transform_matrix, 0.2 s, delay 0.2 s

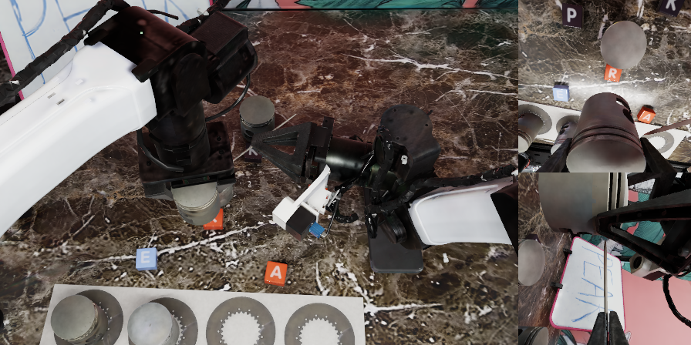R 350 11 155, 24 97 -1, -6 3 100, 2. L 283 96 158, -1 1 -100, 19 -98 -1, 57. Camera 5 0 713, 48 2 -88, 1 -100 -2
right matrix: -0.970 -0.059 0.236 0.350 0.235 0.027 0.972 0.011 -0.064 0.998 -0.013 0.155; gripper: 0.002
left matrix: 0.981 0.191 -0.013 0.283 0.191 -0.981 0.012 0.096 -0.010 -0.014 -1.000 0.158; gripper: 0.057

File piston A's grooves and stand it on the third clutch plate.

right matrix: -0.977 -0.021 0.212 0.342 0.212 0.015 0.977 0.020 -0.024 1.000 -0.010 0.155; gripper: 0.000
left matrix: 0.992 0.128 -0.016 0.281 0.128 -0.992 0.007 0.095 -0.015 -0.009 -1.000 0.158; gripper: 0.017
